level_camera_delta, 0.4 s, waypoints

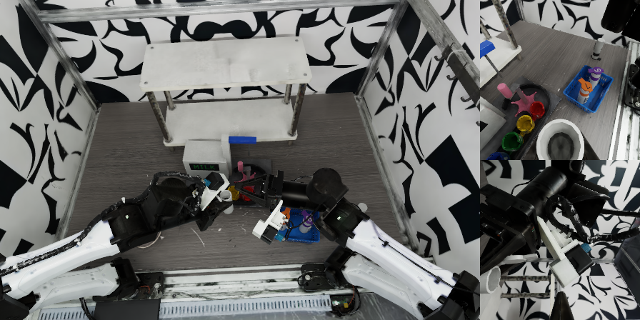R -11 587 292, -99 -6 14, 5 -100 -7, 0. L -52 685 304, 76 47 45, 50 0 -86, 29. Camera 933, -2 85 53, 100 2 0

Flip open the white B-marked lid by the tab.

R501527505492502493500 L500500502500500500489
